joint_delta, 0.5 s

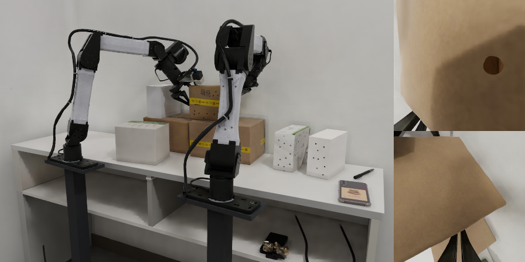R joints 12 106 102 -54 -34 -52, 424 -121 242, 31 65 -69, 94 -32 13, 4. L joints -29 102 96 -45 6 61, 409 60 229, 50 -39 -77, -85 -7 -52, 76. Camera -722 -716 370, 81 54 -20, 56 -83 0

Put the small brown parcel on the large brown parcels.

R483502516471490484500 L520482508484537520499
